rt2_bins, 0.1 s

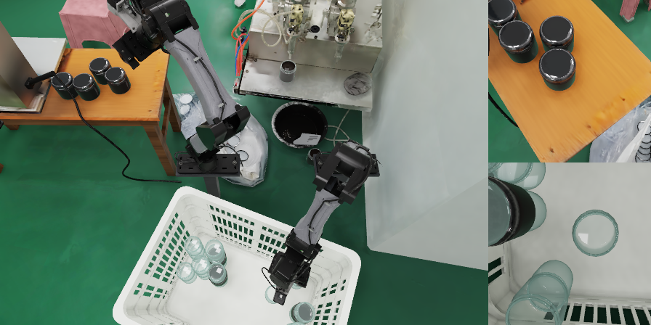R -345 -26 210, -26 5 -96, 39 92 -5, 71. L 140 376 705, 42 55 -72, 79 -61 0, 92. Camera -492 109 1302, 46 0 -89, 0 -100 0

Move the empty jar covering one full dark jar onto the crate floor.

0 127 122 134 130 140 150 59 128 128 128 128 128 128 0
